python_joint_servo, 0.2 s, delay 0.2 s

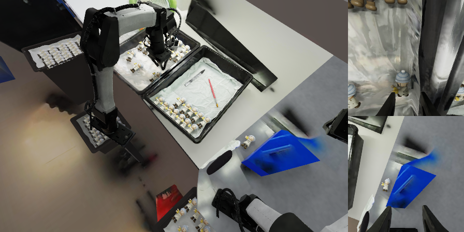R joints -13 77 99 -85 -7 -11, 272 -352 314, 46 1 -89, 0 -100 -1, 42. L joints -3 113 94 -74 6 9, 359 277 103, -6 -10 -99, -20 -97 11, 35. Camera -84 -76 715, 37 23 -90, 53 -85 0
right.servo_j([-0.231, 1.344, 1.736, -1.489, -0.120, -0.198])
right.gripper.move(0.042)
left.servo_j([-0.050, 1.973, 1.635, -1.292, 0.099, 0.160])
left.gripper.move(0.035)

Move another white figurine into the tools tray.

left.servo_j([-0.235, 1.828, 1.691, -1.415, 0.038, -0.007])
